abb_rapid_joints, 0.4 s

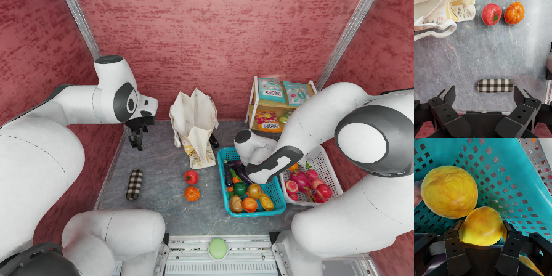R joints 3 5 22 -157 -38 143 49, 316 -208 45, -3 -39 -92, -57 -75 34, 53. L joints 1 -41 0 -152 0 111 45, 333 309 318, 1 -1 -100, -100 -2 -1, 85. Camera -115 71 870, 64 -2 -77, -1 -100 1
T_ROB_R: MoveAbsJ [2.7,4.6,21.7,-157.0,-37.7,143.0,49.0], vmax, fine, tool0;
T_ROB_R: g_MoveTo 52.6;
T_ROB_L: MoveAbsJ [0.6,-41.4,0.2,-151.8,-0.3,111.2,44.9], vmax, fine, tool0;
T_ROB_L: g_MoveTo 84.9;

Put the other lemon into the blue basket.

T_ROB_R: MoveAbsJ [3.2,1.3,22.9,-157.3,-32.6,141.1,45.4], vmax, fine, tool0;
T_ROB_R: g_MoveTo 63.4;
